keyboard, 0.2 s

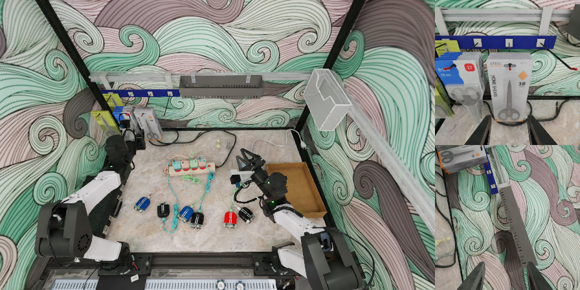R 89 605 450, -58 -18 80, 29 -96 0, 46. L -368 606 586, -1 13 99, 100 0 1, 39. Camera 883, -1 77 64, 100 1 0

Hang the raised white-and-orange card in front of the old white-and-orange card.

R> x1 L> d1 w1
